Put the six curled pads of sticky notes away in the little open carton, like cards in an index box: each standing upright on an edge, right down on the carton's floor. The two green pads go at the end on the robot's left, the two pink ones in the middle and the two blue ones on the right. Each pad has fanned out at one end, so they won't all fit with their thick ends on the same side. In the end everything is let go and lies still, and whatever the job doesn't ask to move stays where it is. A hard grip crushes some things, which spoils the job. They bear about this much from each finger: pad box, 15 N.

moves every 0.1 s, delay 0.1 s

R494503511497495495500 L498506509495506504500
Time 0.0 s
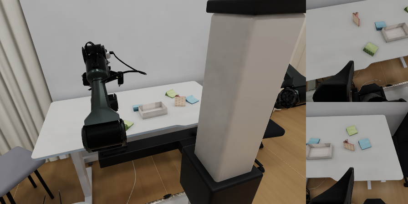C529 R589571474475566571595501532100 L450574424488572568599503514100

R488507522494490490500 L495512518490511507500
R484510531493485487500 L493518525487515510500
R481511536493483486500 L492520528487517511500
R481512538493483486500 L491521528487518511500
R483513539494483485500 L490521528487519512500
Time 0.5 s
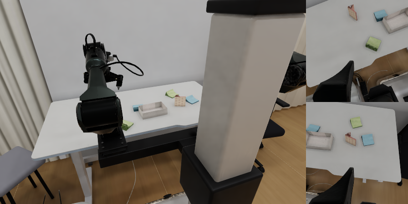C529 R583575484476578558587491548100 L448581432492581557599514494100

R483513541495481486500 L490522527487519512500
R482511542496481487500 L489523527487519511500
R481512542496481488500 L489524526488520511500
R481514542496482488500 L490524525488520511500
R487509530498487492500 L494517517493513507500
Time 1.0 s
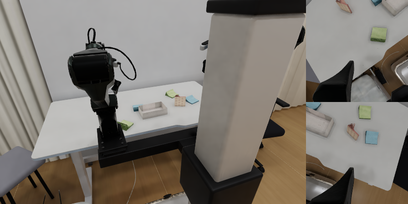C529 R577582499479588543569482570100 L443589442492590543590525465100

R486511529499486492500 L495517516493513507500
R484515531497485491500 L494519517491515508500
R487511526498488492500 L495517514492513506500
R485513528498487492500 L496517515493514507500
R484516530498485490500 L496517518493515508500
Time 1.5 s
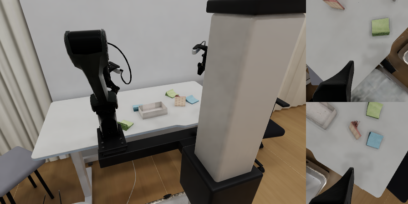C529 R572588509483592534554480581100 L441597447491594534580527447100

R486513526499487492500 L497513516494513507500
R485515527499486491500 L498514517495514508500
R483518529499485490500 L500516518494516508500
R485516525499487492500 L500513516495513507500
R484518526499487491500 L502514516495514507500
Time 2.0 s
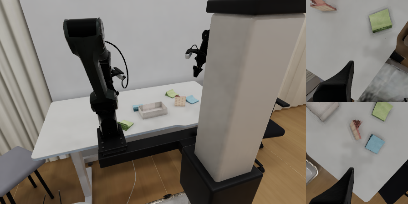C529 R565595519489596527535478591100 L440605452487596525565527429100

R481520528498485490500 L504517515494515508500
R484517525499487492500 L504514513495513507500
R484520525498486491500 L505515513495513507500
R483522525498485490500 L506517514495515508500
R485520521498487491500 L506515513496513507500
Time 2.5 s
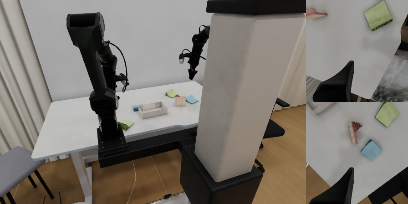C529 R558603529495597524516477596100 L442611456482597519547525416100

R484522521497486490500 L508516512496514507500
R483524523497485489500 L510518512495515508500
R486521520497487490500 L509516511496513507500
R486523520497486489500 L509517511496513507500
R484525521497485488500 L511519511495515508500
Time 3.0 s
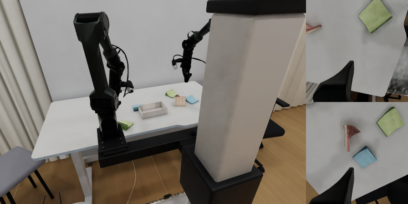C529 R551611538502598521497479598100 L445618459476596515528522407100

R486522518498487490500 L510516509496513507500
R486524518498486490500 L511518509496514507500
R485526521498485489500 L512520509496515508500
R487522518498487490500 L511518508496513507500
R487524518498486489500 L512519509496514507500
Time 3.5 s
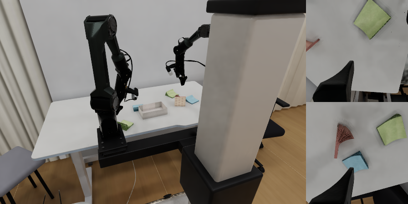C529 R544622547511597520476483595100 L449626461468594514506517402100

R485526520498485488500 L512521509496516508500
R488522517498487490500 L511518507497514507500
R487524516498486489500 L512520507497515507500
R486527518499484488500 L513523507496516508500
R489522515499487490500 L511519506497513507500
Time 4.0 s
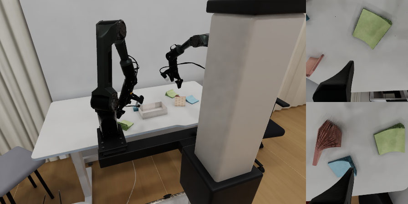C529 R537631555519596522457488589100 L453634464463592516484510402100

R490523514499486490500 L510519505498513507500
R491521513499487490500 L509518505498513507500
R491520514500487490500 L508518505498513508500
R494515508500491492500 L505513504499510506500
R496513506500492493500 L503510504500508506500
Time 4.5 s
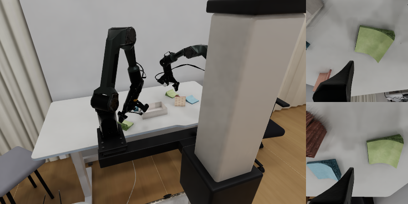C529 R532640561525593526441494581100 L458642465460590519466505406100

R497511506500493494500 L502510504500507506500
R497510506500493495500 L502509504500507506500
R497509504500494495500 L502508503500506505500
R498508503500495495500 L501506503500506504500
R498507503500495495500 L501506503500505504500
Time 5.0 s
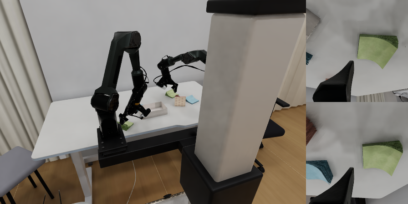C529 R530644563527592529435496576100 L459646465459589521458502409100

R499507503499495495500 L501506503500505504500
R499507503499495496500 L501506503500505505500
R500505501499496496500 L500504503501504504500
R501503500500498497500 L499502503501502503500
R502501499 L498500503501501503500
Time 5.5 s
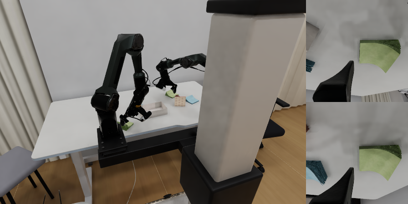C529 R529647564529591530431498573100 L461648466458588522453500412100

L498499502
R502501499 L498499502
R502501499 L497500502
R502501499 L498500501
hold
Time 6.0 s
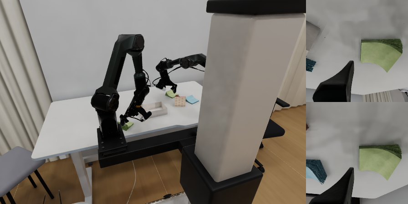C529 R529647565529591530431498572100 L460648466456587523453500412100

hold
hold
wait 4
L499508500
L499515501
L499518501
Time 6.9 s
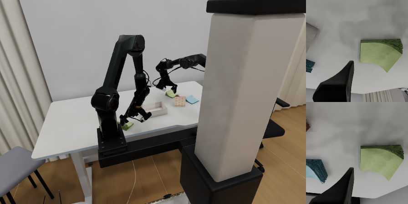C529 R529647564530590530431499572100 L460650466455586523453498412100

L500516503
L500513503
L500511502
L499510502
L499510502
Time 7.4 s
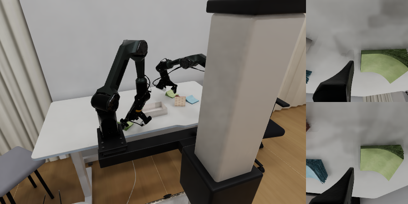C529 R529647564530590530431499572100 L460655466455586523452498412100

L499510502
L499508502501499499500
L499505501
L499502501
hold
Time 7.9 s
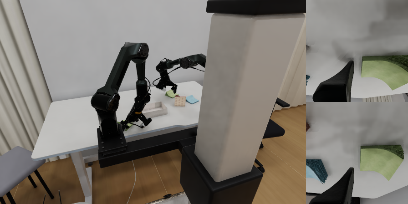C529 R529647564530590530431499572100 L460658466455586523453499412100

hold
hold
hold
hold
hold
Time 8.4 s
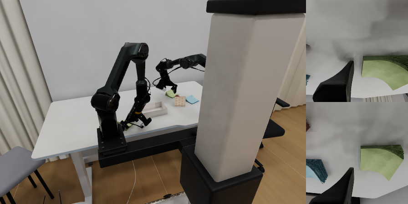C529 R529647564530590530431499572100 L460658467455586524453500412100

L500501500500500499460
L500501500500500499460
L501501499500500499460
L502501499500500499460
L502501499500500499460
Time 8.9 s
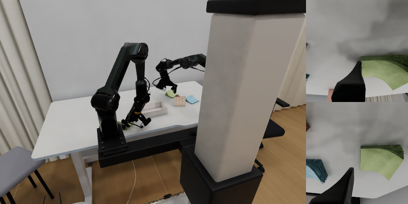C529 R529647564530590530431499572100 L459658467455586524453500412073

L502501499500500499460
L502484499
L502467499
L507466502500497492490
L508474503500493486490
